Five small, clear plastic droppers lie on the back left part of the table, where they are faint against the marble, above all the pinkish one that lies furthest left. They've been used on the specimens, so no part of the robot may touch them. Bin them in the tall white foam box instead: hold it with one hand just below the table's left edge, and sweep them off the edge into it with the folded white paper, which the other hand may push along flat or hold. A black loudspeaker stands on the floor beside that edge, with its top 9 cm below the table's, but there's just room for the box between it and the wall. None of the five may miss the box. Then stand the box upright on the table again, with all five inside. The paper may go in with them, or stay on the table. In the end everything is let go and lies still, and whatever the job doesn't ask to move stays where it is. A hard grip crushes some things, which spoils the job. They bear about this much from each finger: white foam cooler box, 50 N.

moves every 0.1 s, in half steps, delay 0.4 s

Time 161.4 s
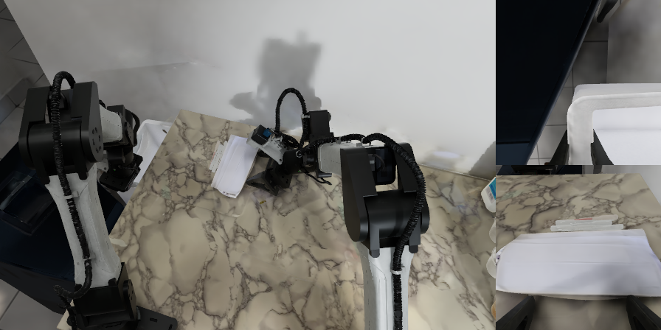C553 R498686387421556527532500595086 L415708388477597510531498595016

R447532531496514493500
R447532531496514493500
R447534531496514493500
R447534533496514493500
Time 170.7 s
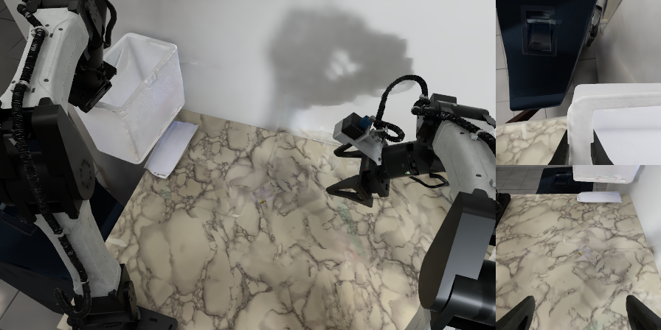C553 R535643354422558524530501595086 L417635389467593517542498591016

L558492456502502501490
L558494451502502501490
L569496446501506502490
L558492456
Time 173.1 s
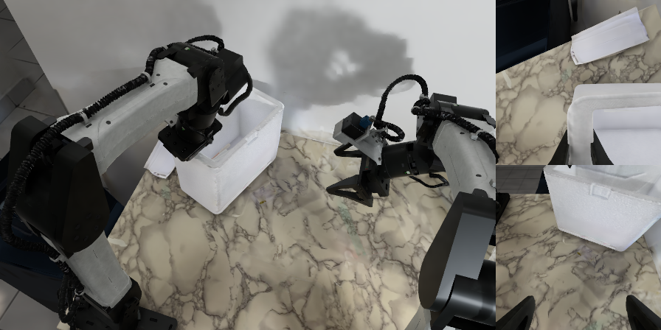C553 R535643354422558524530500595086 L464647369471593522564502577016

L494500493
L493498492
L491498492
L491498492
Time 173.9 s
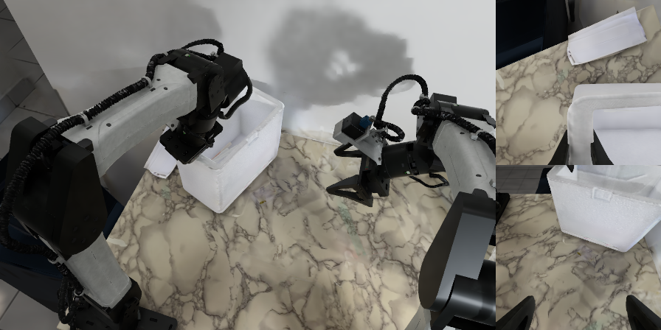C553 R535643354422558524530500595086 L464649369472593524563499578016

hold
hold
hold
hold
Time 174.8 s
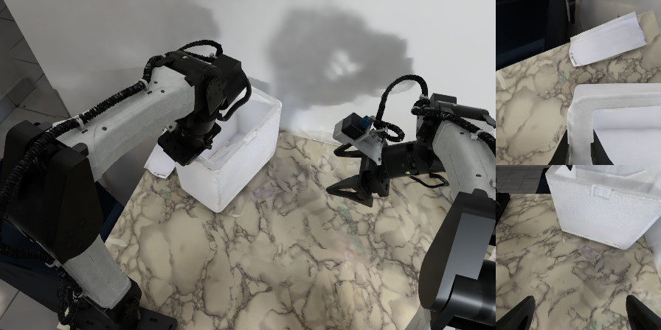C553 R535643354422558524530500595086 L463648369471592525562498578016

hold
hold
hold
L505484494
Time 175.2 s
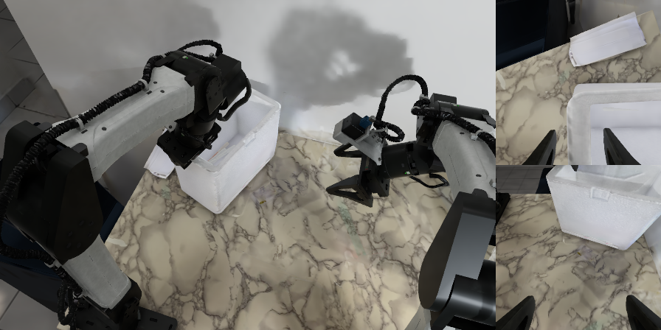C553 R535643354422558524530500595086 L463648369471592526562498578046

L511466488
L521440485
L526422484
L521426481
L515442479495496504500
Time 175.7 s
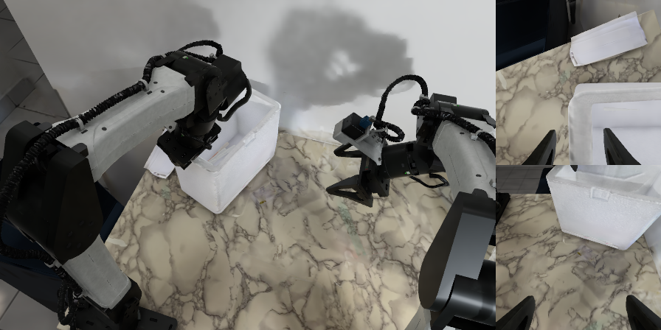C553 R535643354422558524530500595086 L464648368471592525562499578046

L503474482492496507500
L499496490490496507500
L497508497492496507500
L501508502495498504500
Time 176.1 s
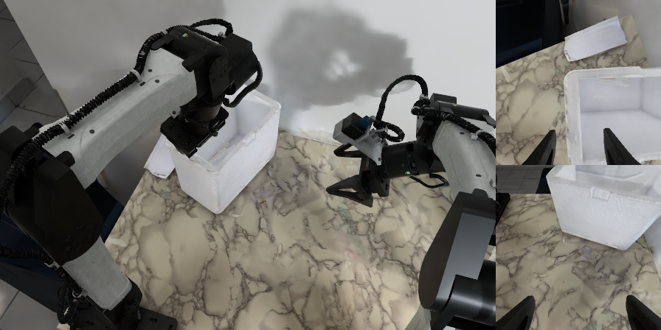C553 R535643354422558524530500595086 L468635366475592529564493577046

L504506505
L504506507
L504506507
L504504505
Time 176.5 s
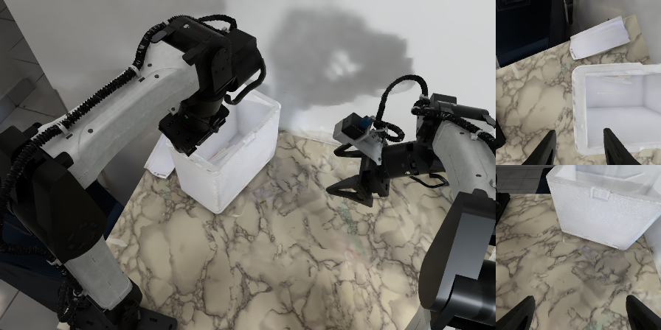C553 R535643354422558524530500595086 L468632364473592527563496577046

hold
hold
hold
hold
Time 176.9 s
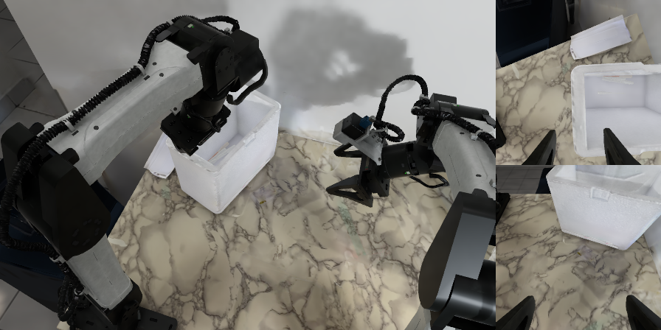C553 R535643354422558524530500595086 L469633364472592526563498578046

hold
hold
hold
hold
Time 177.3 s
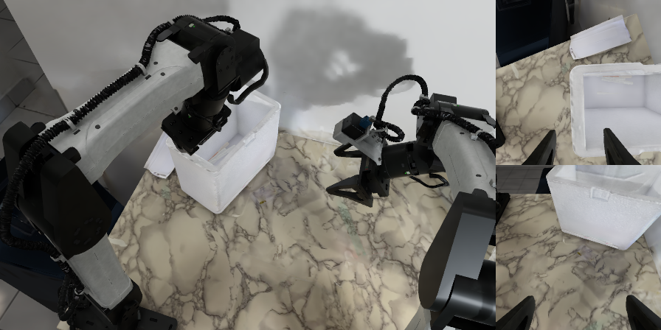C553 R535643354422558524530500595086 L469633364472592526563498578046

hold
hold
hold
hold
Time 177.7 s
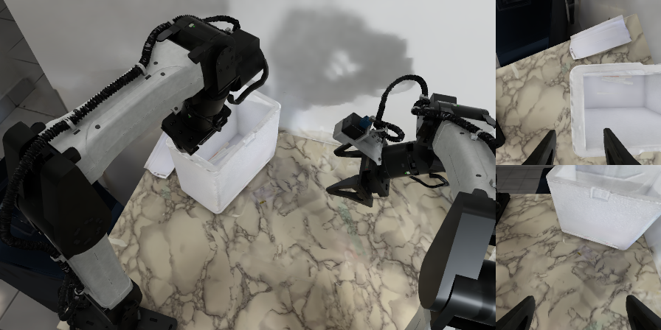C553 R535643354422558524530500595086 L469633364472592526563498578046

hold
hold
hold
hold
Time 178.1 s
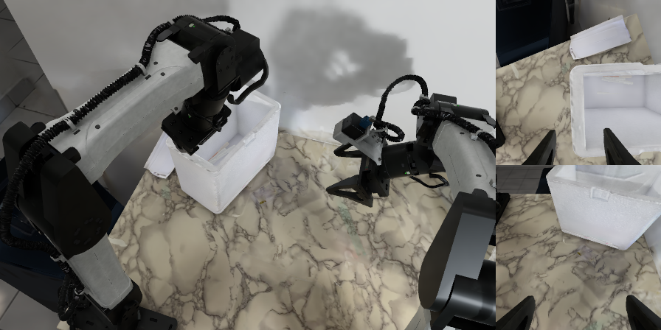C553 R535643354422558524530500595086 L469633364472592526563498578046

done
